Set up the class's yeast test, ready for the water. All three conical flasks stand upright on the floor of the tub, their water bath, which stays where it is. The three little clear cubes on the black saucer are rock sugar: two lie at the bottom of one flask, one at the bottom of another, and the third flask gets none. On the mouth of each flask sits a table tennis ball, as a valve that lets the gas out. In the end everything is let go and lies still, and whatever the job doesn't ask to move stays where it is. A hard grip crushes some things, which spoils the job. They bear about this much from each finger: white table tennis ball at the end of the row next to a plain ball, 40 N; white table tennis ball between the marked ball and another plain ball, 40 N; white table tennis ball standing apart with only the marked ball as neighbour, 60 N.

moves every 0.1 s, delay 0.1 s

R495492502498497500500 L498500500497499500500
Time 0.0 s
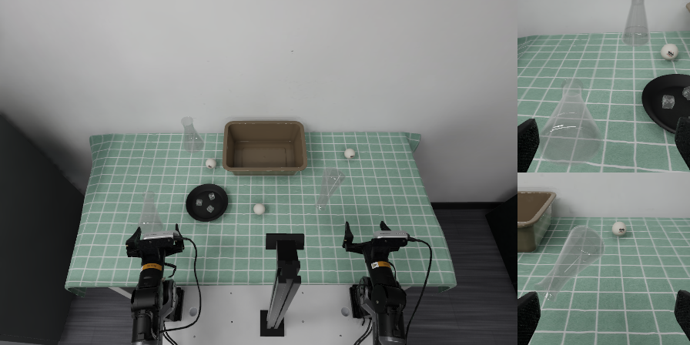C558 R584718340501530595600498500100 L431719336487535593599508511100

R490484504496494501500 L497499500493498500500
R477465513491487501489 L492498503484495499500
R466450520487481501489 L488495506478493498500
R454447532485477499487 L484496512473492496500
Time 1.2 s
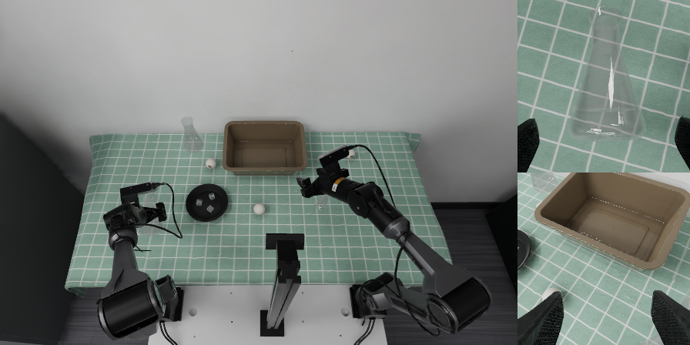C558 R531697371457569558583505555062 L415728349489592537596500527100

R423524519492486492494 L498502504497499497500
R423530512493486492492 L500500502
R424534507494487492495
R427538500494488492493 L501499502
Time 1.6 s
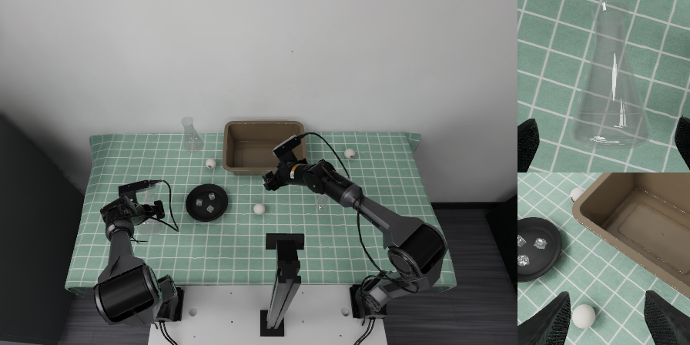C558 R505708375455577545574504567052 L414729349490593535596500527100

R428541495495488492495 L501499502
R431545489496488492493 L501499501
R433547485496489492495
R438548480497490492494
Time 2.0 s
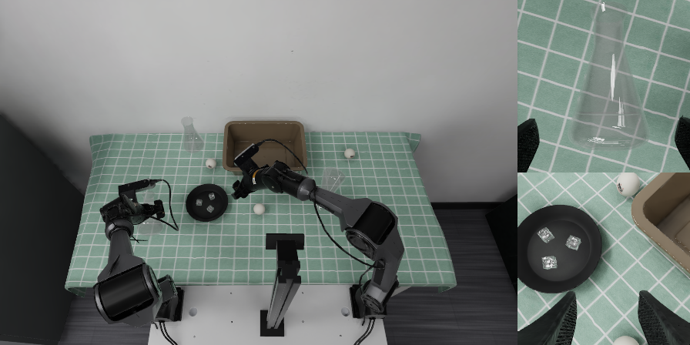C558 R485721372456583535566503575044 L415729350491593535596499528100

R443549477498490492500
R458538480499492494500
R470527485499494496500
R484512493500497498500
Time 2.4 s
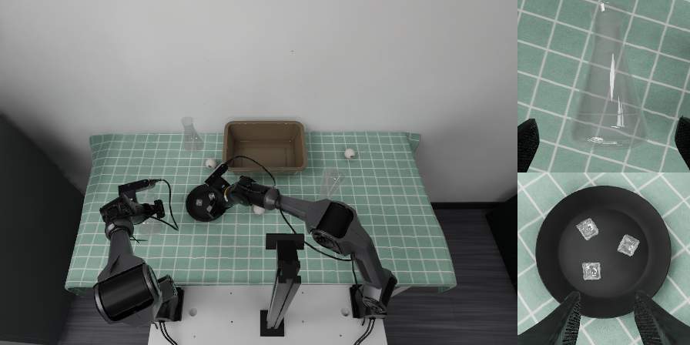C558 R469736364460587528558501581041 L415729350491593535596499528100

R493503499
R498499501
R499498502
R500499502
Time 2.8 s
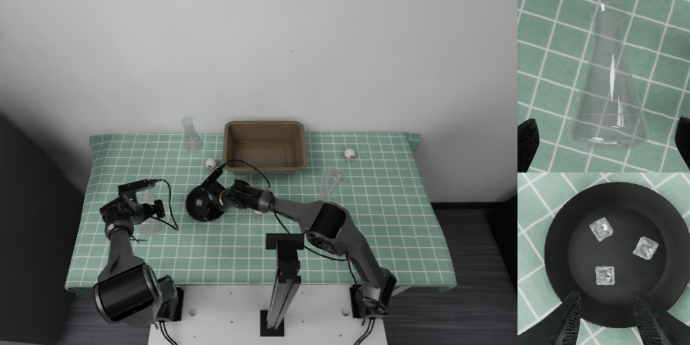C558 R468737363460587527558501582041 L415729350491593535596499528100

R500499501
hold
hold
hold
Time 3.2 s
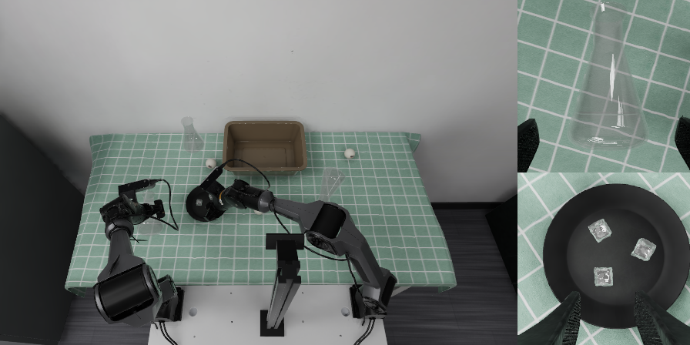C558 R468737364460587528558500582041 L415729350491593535596499528100

hold
R497504502 L499506502
R494507503500499500500 L499511505
R488516506500498500500 L497526510
R484523508500497500500 L496538514
